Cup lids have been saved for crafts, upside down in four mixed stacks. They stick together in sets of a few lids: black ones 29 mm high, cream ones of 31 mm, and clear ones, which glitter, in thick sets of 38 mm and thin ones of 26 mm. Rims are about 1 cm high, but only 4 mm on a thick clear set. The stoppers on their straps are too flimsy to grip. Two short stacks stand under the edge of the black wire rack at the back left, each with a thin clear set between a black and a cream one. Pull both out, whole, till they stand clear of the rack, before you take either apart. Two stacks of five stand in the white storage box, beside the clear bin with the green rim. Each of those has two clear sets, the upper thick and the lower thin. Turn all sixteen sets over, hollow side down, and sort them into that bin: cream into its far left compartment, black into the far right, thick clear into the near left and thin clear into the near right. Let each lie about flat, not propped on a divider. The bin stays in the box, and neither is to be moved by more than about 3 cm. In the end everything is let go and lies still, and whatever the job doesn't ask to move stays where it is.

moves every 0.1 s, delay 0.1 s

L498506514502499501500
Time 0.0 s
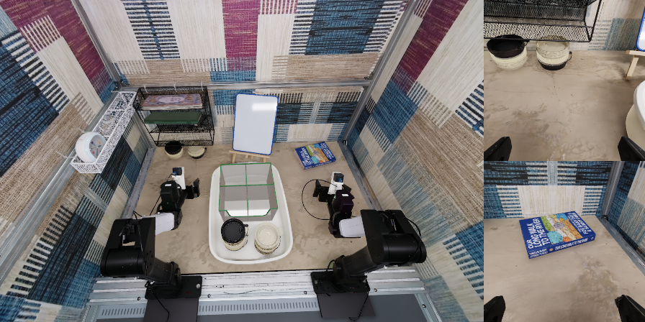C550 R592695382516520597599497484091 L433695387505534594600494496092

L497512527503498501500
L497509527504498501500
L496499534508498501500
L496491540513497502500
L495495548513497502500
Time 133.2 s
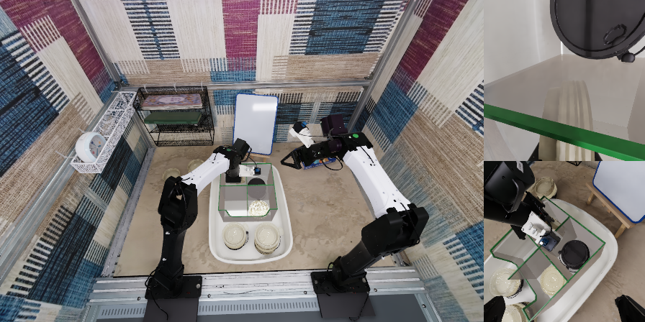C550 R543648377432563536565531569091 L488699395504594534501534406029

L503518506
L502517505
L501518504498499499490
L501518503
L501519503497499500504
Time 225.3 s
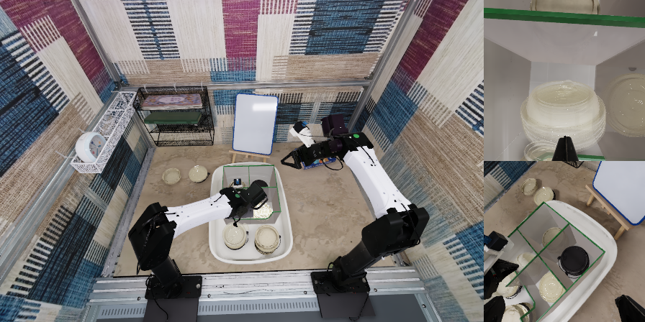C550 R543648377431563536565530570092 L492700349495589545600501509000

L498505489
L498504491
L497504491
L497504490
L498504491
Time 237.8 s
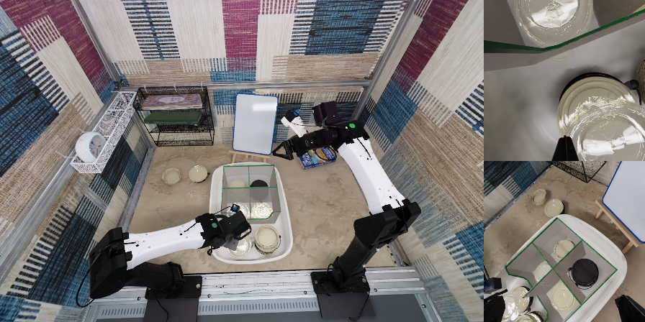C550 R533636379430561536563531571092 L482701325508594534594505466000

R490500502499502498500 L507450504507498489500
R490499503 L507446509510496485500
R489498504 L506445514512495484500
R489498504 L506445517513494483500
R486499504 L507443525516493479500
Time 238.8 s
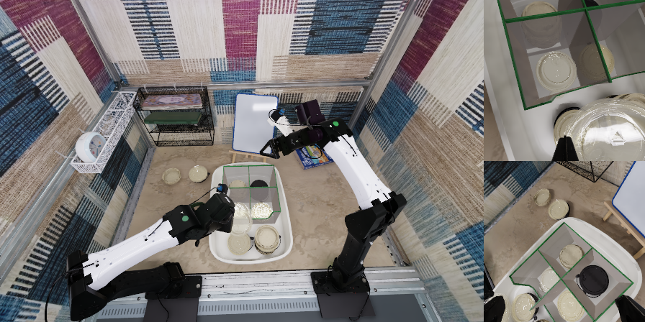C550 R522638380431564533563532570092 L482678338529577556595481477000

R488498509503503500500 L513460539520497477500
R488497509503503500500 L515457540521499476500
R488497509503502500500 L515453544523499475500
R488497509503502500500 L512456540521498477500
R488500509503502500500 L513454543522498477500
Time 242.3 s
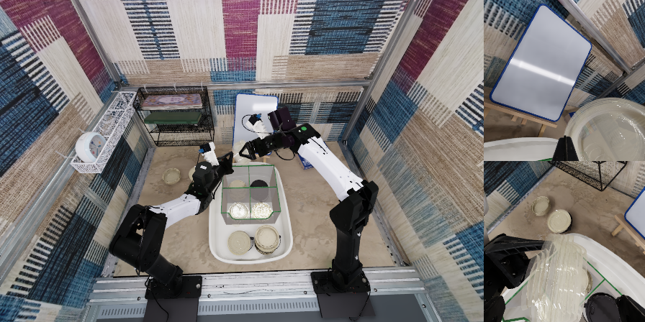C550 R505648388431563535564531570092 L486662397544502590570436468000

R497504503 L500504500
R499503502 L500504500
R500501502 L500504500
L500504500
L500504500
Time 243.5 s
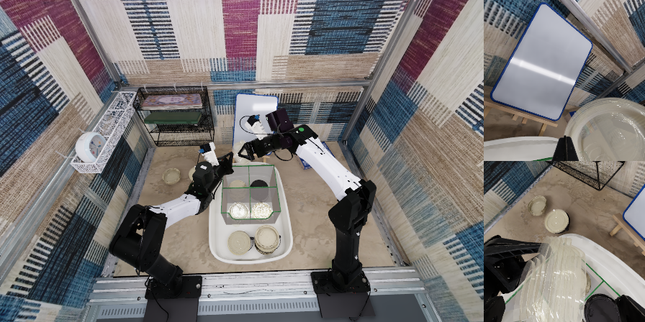C550 R504649389432564536565530570092 L486662397544503590570436468000

R500498499
R500498499
R502500497500500500469
R504501495500500500469
R503501495500500500482
R504497495
R503489496502500502461
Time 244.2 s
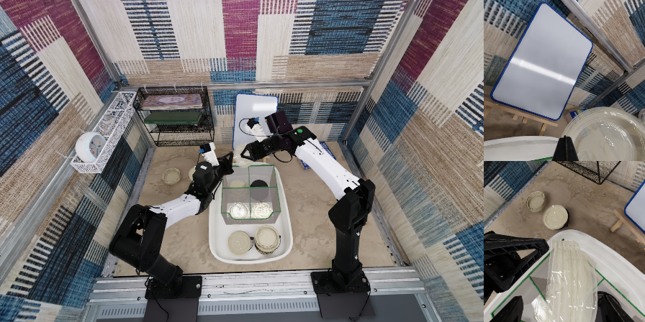C550 R504652389433565535565531569062 L486663397544503590570436468000

R503488496502500502461
R503489496502500502479
R503489496
R503490496
R502493498
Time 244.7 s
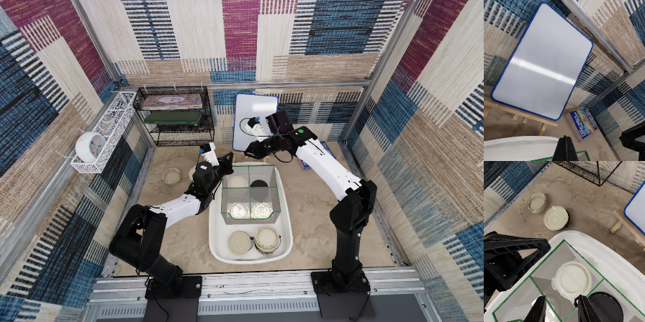C550 R504651388432564536565530569023 L486663397544503590570436468000

R501498499 L500501500500500500521
R500502500 L500501500500500500521
R500503501 L500501500500500500515
R500503500
R500503500
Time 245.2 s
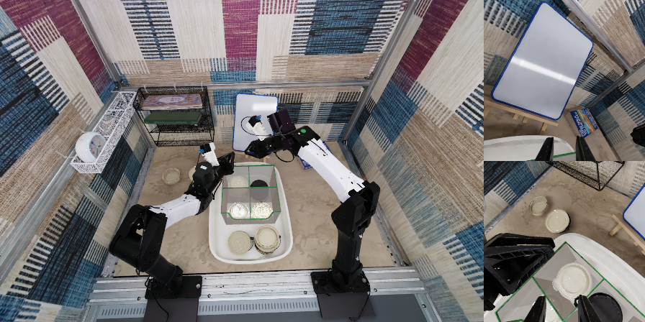C550 R505649387431563537565530570023 L486663397544503590570436468020

R499503500
R501504502 L496498493
R503504504 L491497486
R505506507 L484491477
R508508511 L479480471504499499500
R510508507504499493500 L473469480504498500505
R509509501509496487500 L471467491503496501505
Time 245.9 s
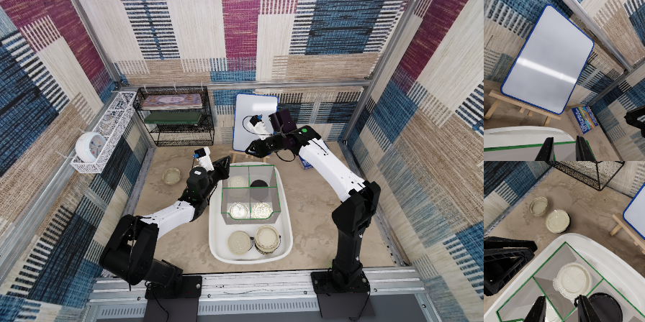C550 R506649388431562537565531570023 L481662390543503590570436469021

R506509499508496487500 L479477499501497502500
R504509493511496483500 L480497506494498507500
R501507486513495480500 L479510510488499511500
R499507480516495477500 L471517514483499515500
R500505477517495476500 L470520515481500516500
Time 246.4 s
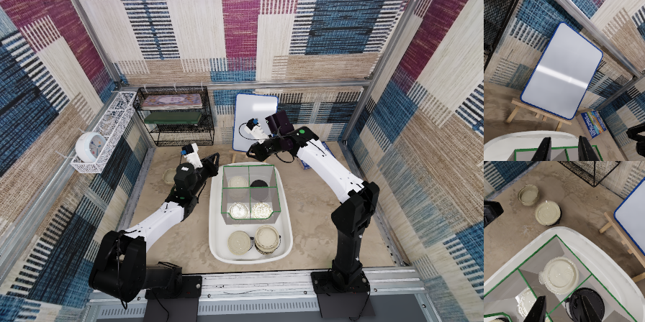C550 R506652386438568539564514576023 L469658391537509592575439476025

R506503485514497481500 L482518509485502513500
R507502488514498482500 L483526509484503513500
R506505487515498481500 L480532511482503514500
R506505489513499483500 L481524512485502512500
R502502486514497482500 L479522513485502513500
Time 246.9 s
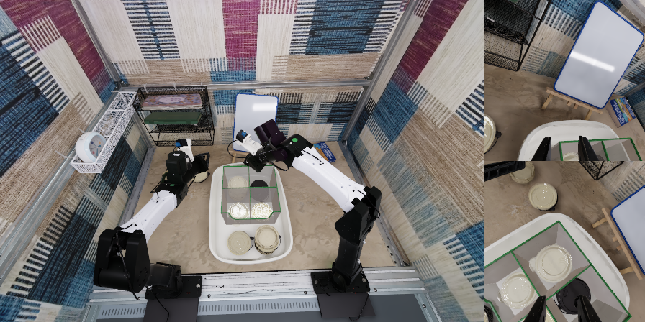C550 R503656376450574546557487581023 L456666397531534589585449490025

R502500487516497482500 L479524512485503514500
R504500490514498484500 L481520512487502512500
R503501487514498483500 L477524512486502512500
R502499489516498482500 L477526513485502513500
R503500490515499484500 L479521513487502512500
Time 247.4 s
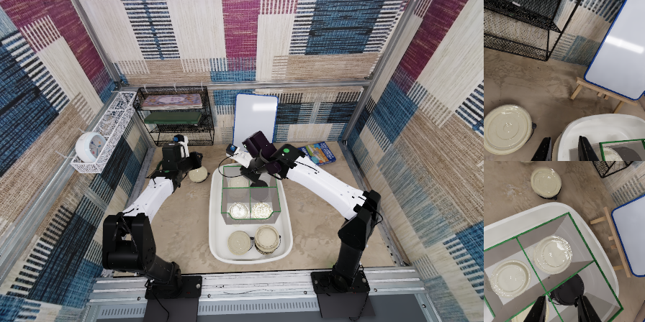C550 R500658369460575553547467582023 L446673402526552581592460497025

R502500489515498483500 L477524513486502513500
R503500490516499483500 L475527512485501514500
R503497492515499485500 L476524512486501513500
R502499490516499484500 L474529512485500513500
R502498491517499484500 L473532512485500514500
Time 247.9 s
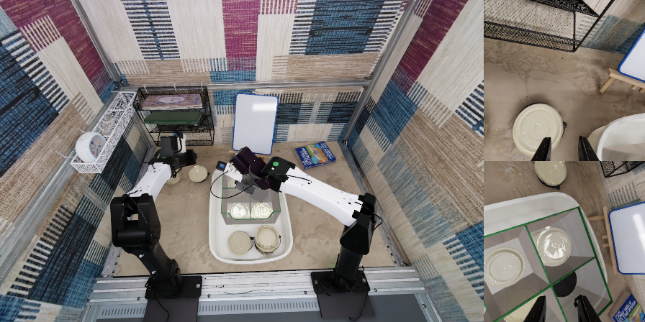C550 R498662362469574560534449579023 L437682409519567572596472500025

R502498492516499485500 L475529511486500513500
R501498491516498484500 L475534509485500514500
R502498492517499484500 L476535506484500514500
R502500493516499484500 L478532505485500513500
R501504493516499484500 L480531500486499513500
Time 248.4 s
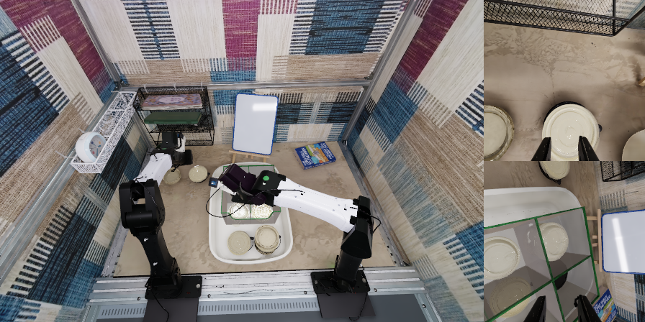C550 R495664355477568569518433572023 L429693414509580560599486503025

R501504495516499484500 L483527497488499512500
R501506496515500484500 L485522496490499511500
R502504499512500487500 L488515498492500509500
R502507502511501488500 L492509499495500507500
R503511503510501488500 L494504499496500505500
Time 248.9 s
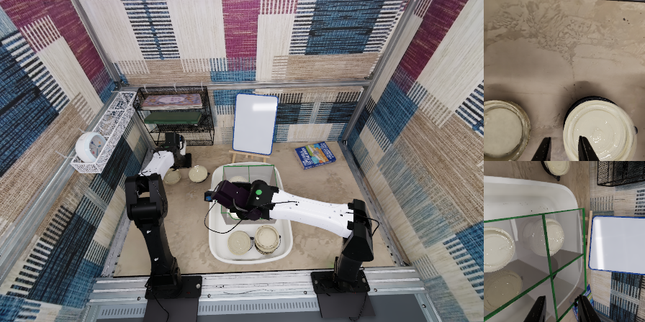C550 R495665352481562576508424564023 L425700414501585552600496504025

R502513502510500488500 L496502499497499503500
R500513501509500488500 L497502499497499502500
R500511501509500489500 L498502499498499502500
R500510502509500489500 L498503499498499502500
R501509502508501490500 L498502499
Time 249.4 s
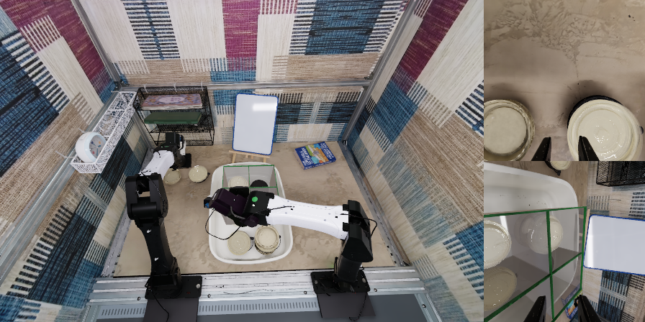C550 R495669351484558580500419559023 L424701414499586551600498504025

R501507503507501491500 L499502500
R501505504506501493500
R502504504505501494500
R503504503504502494500
R503503503504502494500
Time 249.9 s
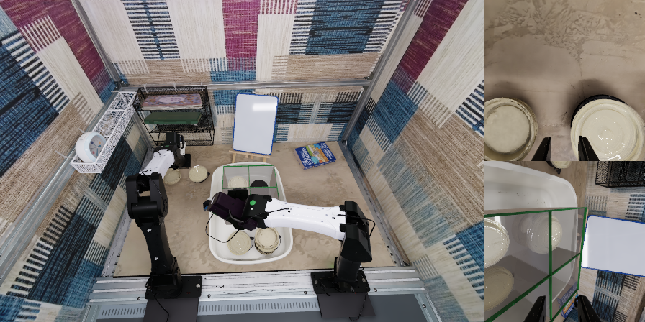C550 R494670351486556582497417556023 L423701414498587550600500505025

R502503502503501495500
R502502501502501496500
R502499501
hold
hold
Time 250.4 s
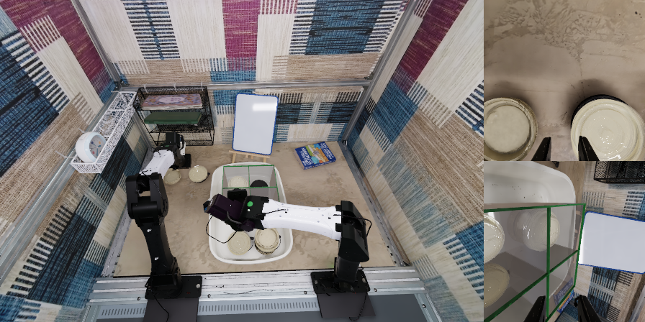C550 R495671351489554584494416554023 L423701414498587550600500505025

hold
hold
R499498500
hold
hold
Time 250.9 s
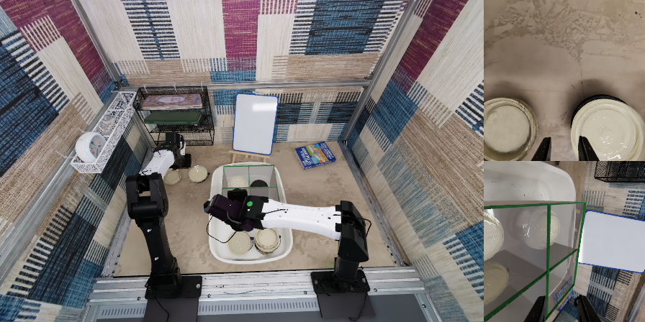C550 R495671351490554584493416554023 L423701414498587550600500505025

hold
hold
R503493499495502507540 L505487495499507502540
R506486498490503514540 L510473490498513504540
R512481499486505519540 L518464485497519506536
R519477500483506523530 L524459480497524507516
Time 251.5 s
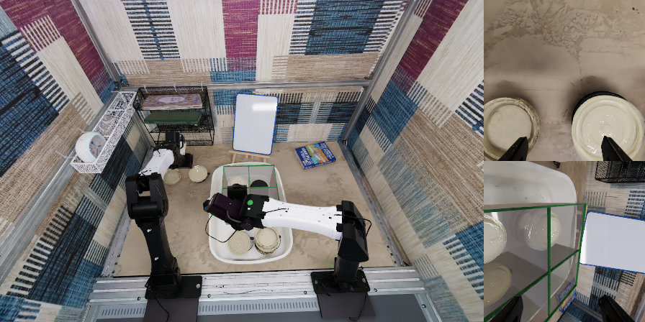C550 R495670351488558581499419558070 L424698413498588548600503498071

R527472504482507526522 L531459476497527507509
R529471504482507527507 L534459473497528507500
R530474504482506527500 L534463473497528507500
R529479503481505526500 L534467473497528507500
R530483504480504525500 L535471473496528507500
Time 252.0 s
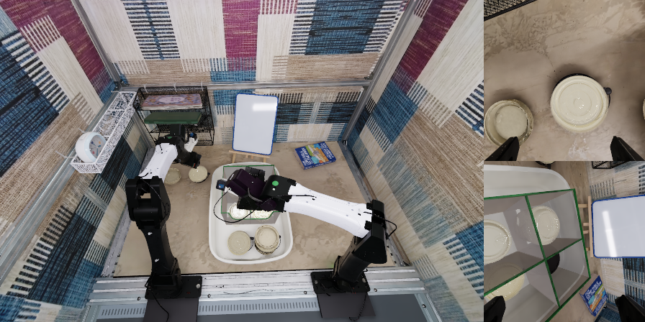C550 R506659355478567571528435570091 L436687408505590543593512465079

R531486504480504525500 L536473473496528507500
R531487504480503525500 L536474473497528507500
R531487503480503525500 L536476472497528507500
R530488503480502525500 L536477472497528507500
R529488503480501526500 L536477473497527507500
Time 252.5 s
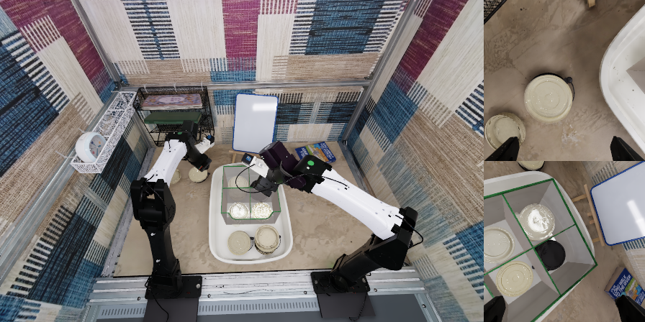C550 R520653362468573561549458576091 L449683403509593536577517438079

R528486503481501527500 L537479474497527507500
R526482503482500528500 L536484473496527507500
R525479504483500528500 L535491474495526508500
R523476505484500529500 L535498475493526509500
R521480507484500529500 L536505477492526510500
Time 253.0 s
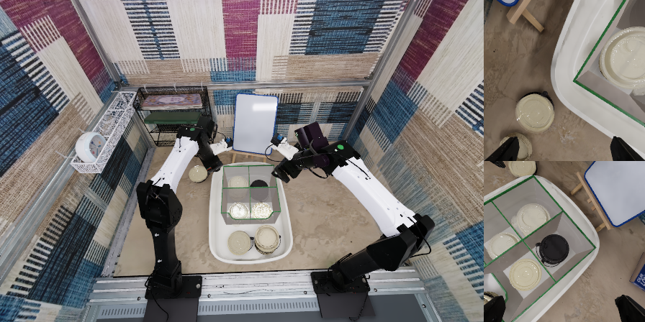C550 R536649370454574549565490575091 L466674397514594532549521416079

R519487509483499528500 L537510477492526511500
R508497510484498525500 L534513478492524510500
R498500508487497521500 L528512480493520509500
R491500504490496518500 L521511484494516507500
R491496502494496515500 L513509486495512506500
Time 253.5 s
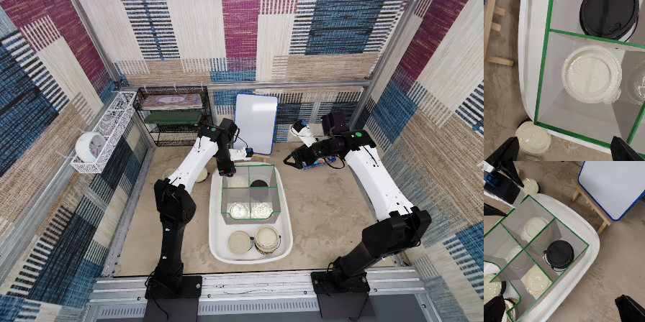C550 R545647378440569541569520569091 L483677393514596523519520404079

R493492500497497512500 L509510489496509505500
R495490499499498509500 L506511491496506504500
R495490499500498507500 L506511492497505503500
R496491499501498506500 L505512493497504503500
R496492499501498506500 L505512494497504503500
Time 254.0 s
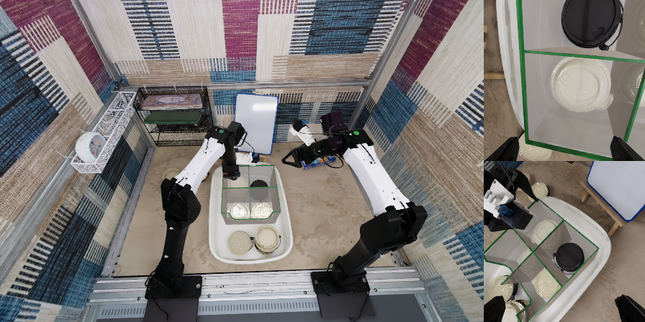C550 R544648379435566537567528569091 L488679391512597520508519402079

R496493499500498506500 L505513494497503503500
R497494500501498505500 L505515494496503503500
R498496500501499503500 L505514494496503502500
R499498500 L502512494497502502500
L501509495497501502500
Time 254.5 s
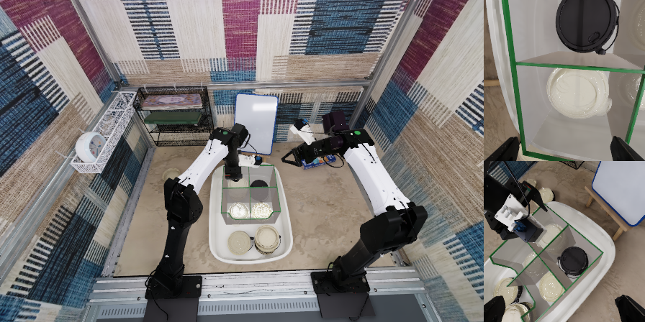C550 R543646378431563536565531570091 L491681391511598519505518402079

L500507495497501502500
L500505495497501501500
R501501499 L500505495
R501501499 L499504495
L499504495
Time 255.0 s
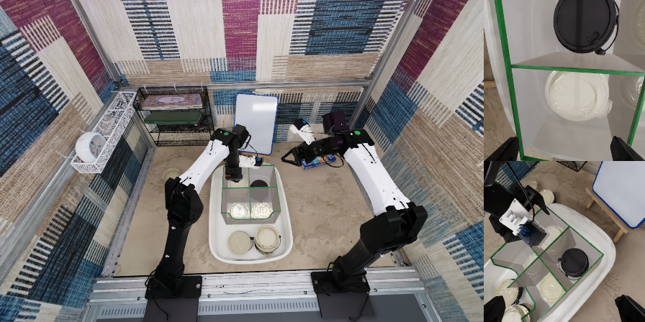C550 R543646379431562536564531570091 L491683390511598518504518402079

L499504495
L500503496
L500503496
L500503497
L500501498
hold
